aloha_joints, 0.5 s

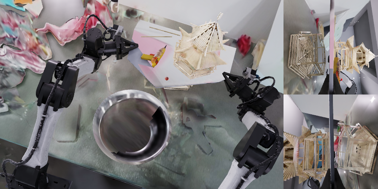R joints -17 147 104 48 -74 88, 601 -295 150, 54 84 2, 10 -4 -99, 5. L joints -2 148 106 44 61 -85, 615 112 149, 45 -89 2, -10 -3 99, 5. Camera -4 6 859, 49 2 -87, 26 -96 12
[-0.030, 2.584, 1.844, 0.769, 1.072, -1.488, 0.05, -0.297, 2.574, 1.809, 0.845, -1.300, 1.539, 0.05]

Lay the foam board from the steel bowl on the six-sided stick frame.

[-0.049, 2.774, 2.077, 0.668, 1.052, -1.560, 0.00, -0.305, 2.740, 2.012, 0.704, -1.288, 1.559, 0.00]
